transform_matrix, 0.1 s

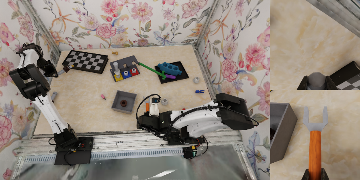R 137 -111 60, 69 18 -70, -3 -96 -27, 16. L 442 483 87, 18 -4 -98, 86 50 13, 27. Camera -183 -39 834, 53 0 -85, -5 -100 -3
right matrix: 0.723 -0.026 0.691 0.137 -0.203 -0.963 0.175 -0.111 0.661 -0.267 -0.702 0.060; gripper: 0.016
left matrix: -0.486 0.855 0.178 0.442 0.865 0.501 -0.044 0.483 -0.126 0.133 -0.983 0.087; gripper: 0.027

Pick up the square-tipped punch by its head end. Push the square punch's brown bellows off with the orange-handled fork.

right matrix: 0.716 -0.023 0.698 0.137 -0.232 -0.950 0.207 -0.114 0.658 -0.310 -0.686 0.064; gripper: 0.000
left matrix: -0.482 0.850 0.214 0.440 0.867 0.498 -0.027 0.482 -0.130 0.172 -0.977 0.107; gripper: 0.000
